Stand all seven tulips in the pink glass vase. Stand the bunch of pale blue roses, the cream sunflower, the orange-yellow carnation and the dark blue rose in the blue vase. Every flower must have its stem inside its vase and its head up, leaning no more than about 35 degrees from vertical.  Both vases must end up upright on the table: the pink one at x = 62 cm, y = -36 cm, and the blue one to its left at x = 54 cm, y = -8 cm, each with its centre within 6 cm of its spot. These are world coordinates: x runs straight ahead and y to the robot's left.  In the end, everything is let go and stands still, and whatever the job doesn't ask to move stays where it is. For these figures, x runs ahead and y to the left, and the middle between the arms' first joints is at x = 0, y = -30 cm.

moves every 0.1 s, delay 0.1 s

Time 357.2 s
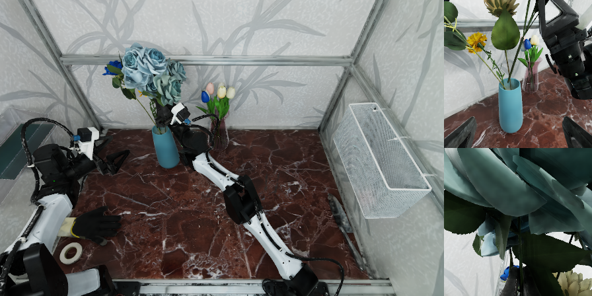C550 R444615397453418533569490572003 L413647375565509575576498435095

R496538503497503500499
R494539503497503499499
R496525500
R492535503497502498499
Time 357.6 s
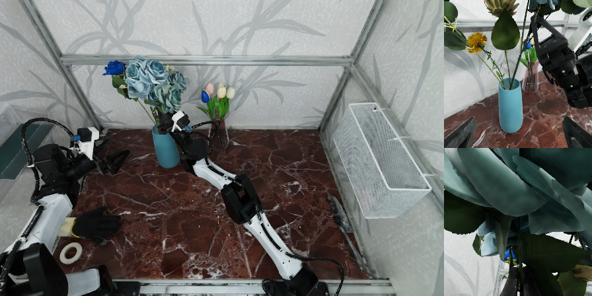C550 R444623398453420536570491571003 L413647375565509575576498435095

R487547508495502496499
R486547508494502496499
R482556511493502495499
R478568515491503494499
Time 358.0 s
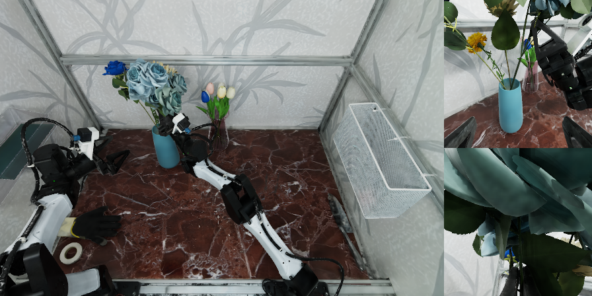C550 R444625398452420536570491571003 L413647375565509575576498435095

R479566514491503494499
R477566513491508494499
R478557509492512495499
R481548506493512496499
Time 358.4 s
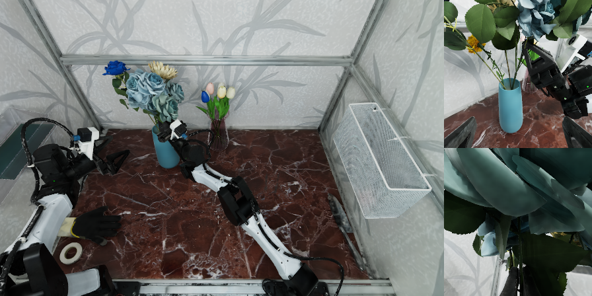C550 R439638401451425544574492567003 L413647375565509575576498435095

R482547505494512496499
R486547506494511496499
R489546507494511496499
R490546508494510496499
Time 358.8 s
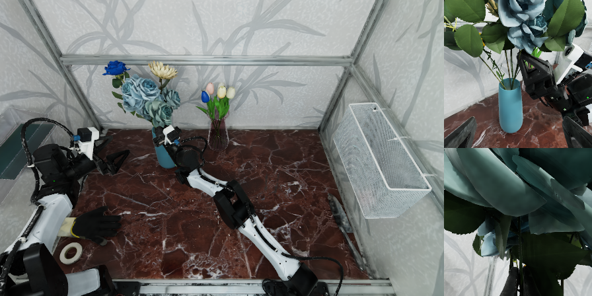C550 R436642401454426549578493562003 L413647375565509575576498435095

R491541506495507496499
R492540504496505496499
R492540503496503497499
R492542502496502497499
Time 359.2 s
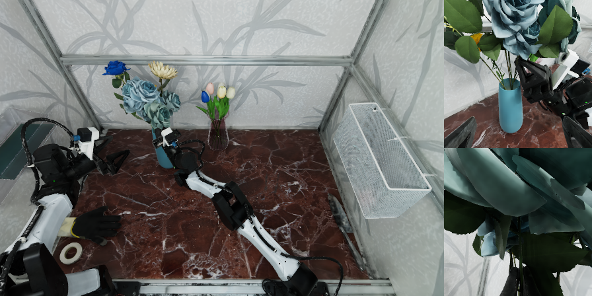C550 R436644402456427553581493558003 L413647375565509575576498435095

R492544502496502497499
R492543501497502497499
R493539500497502497499
R493535499497501497499
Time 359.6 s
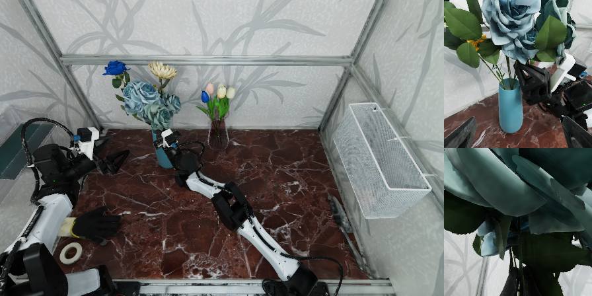C550 R435647403456429554581493558003 L413647375565509575576498435095

R493532499498501498499
R493532498498501498499
R493530498498501498499
R494528499498501498499
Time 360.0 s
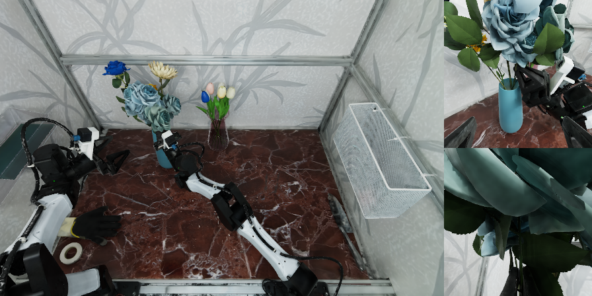C550 R435650402456429554582493557003 L413647375565509575576498435095

R496520500
R498510500
R499504499
R499501499
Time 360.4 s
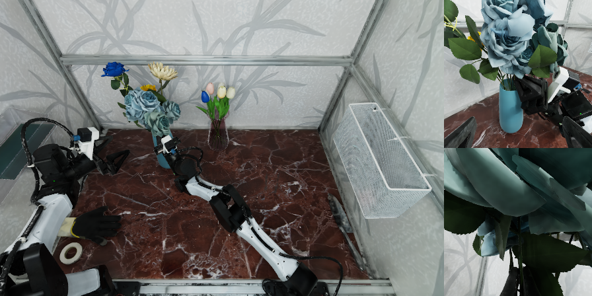C550 R434655403455430556582493556003 L413647375565509575576498435095

R499501499
R499501498
R499501498
R499501499
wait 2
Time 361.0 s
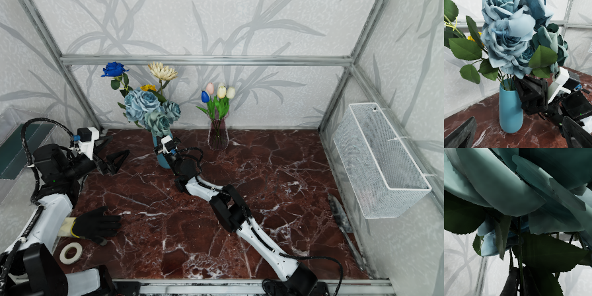C550 R434655402456430556582493556003 L413647375565509575576498435095

hold
R499501500500499500532
R499501500499499500532
R499501500499500500522
hold
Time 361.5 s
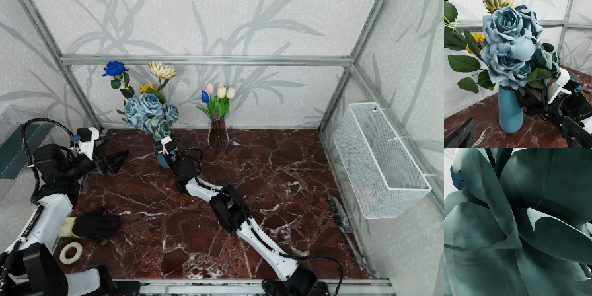C550 R434656402455430556582493557033 L413647375565509575576498435095

R501498502
R501498502
R502499500 L501501498500499501500
R504500498 L501501496500497501500
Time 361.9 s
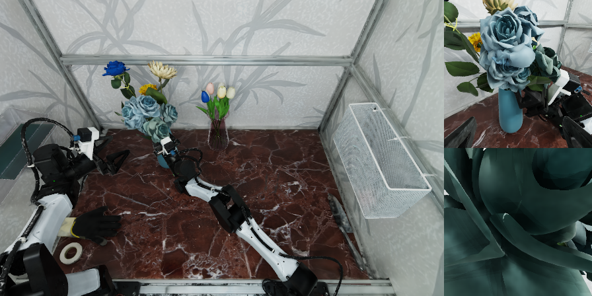C550 R434656402455430556582493557034 L413647375565509575576498435095

R508503493499500499500 L503504489499492501500
R512497488 L505507483498487501500
R519492480495500496500 L507510477497482501500
R525487473491500493500 L504511476497478501500
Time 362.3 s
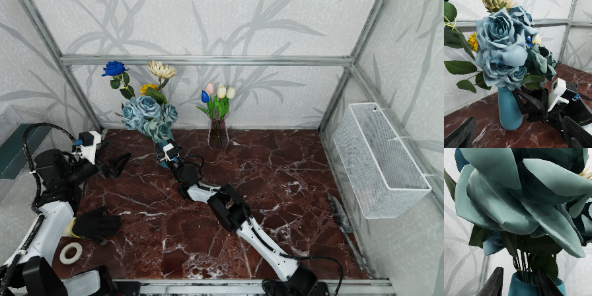C550 R436669398449440561581490558034 L416648368557510581582500442095

R530485468487500491500 L501514478495475501500
R534472464489501494500 L497517480494473500500
R527465472494501499500 L493516488494477499500
R527468473494501499500 L488516496494483499500
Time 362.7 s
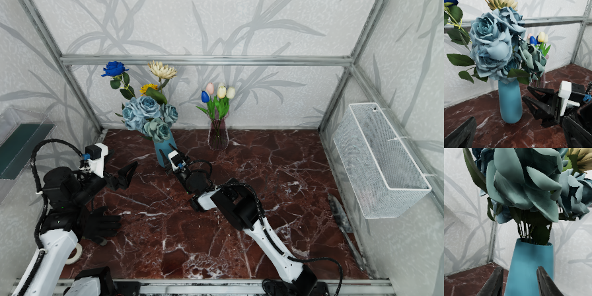C550 R443671388441457569579488560034 L420648360544510589590502456095

R527477476493501497500 L486514503494488499500
R528486475490502495500 L489511503495492499500
R519480484494502498500 L493510502496495499500
R515478487496502499500 L495508501497496499500
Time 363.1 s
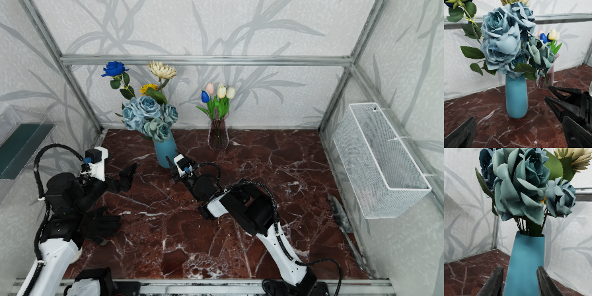C550 R450670381439469573578488561034 L418649360536512592593501463095

R514483488496501499500 L496507501497497499500
R516488488495502498500 L498506501498498499500
R514485489496502499500 L498505501
R512481491497501500500 L500503500
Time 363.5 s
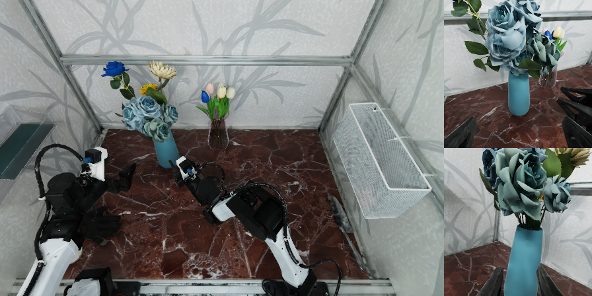C550 R453672377438476575578488561034 L416651361534514593594500466095

R511481492498501500500
R511482493498501501500
R511483493498501501500 L500498500
R511483492498501501500
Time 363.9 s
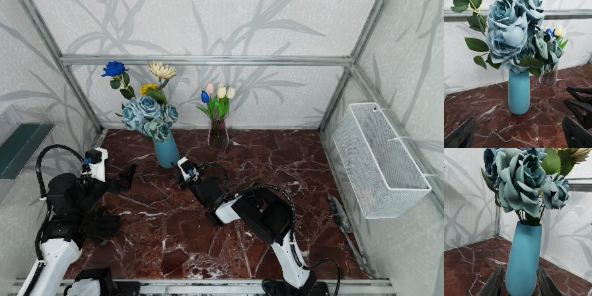C550 R455672375437481575578488562034 L416652361534515593594499466095

R509482493 L501498500
R507480496501502502500 L501498500
R506480498502502503500 L501498500
R506481499502502503500
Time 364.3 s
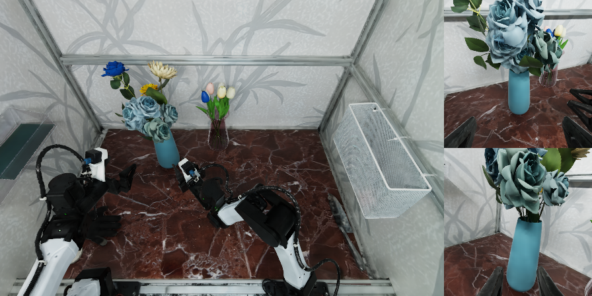C550 R456672373437484576577488562034 L416652361534515593594499466095

R506480499502501503500 L500498500
R506480499502501503500
R505481499502501503500
R504487500502501503500
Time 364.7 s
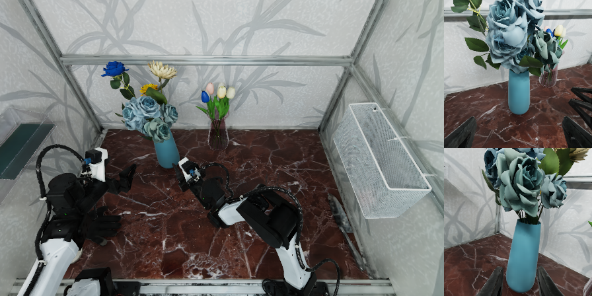C550 R457668373437482576578489562034 L416652361534515593594499466095

R503496500
R501501501
hold
hold
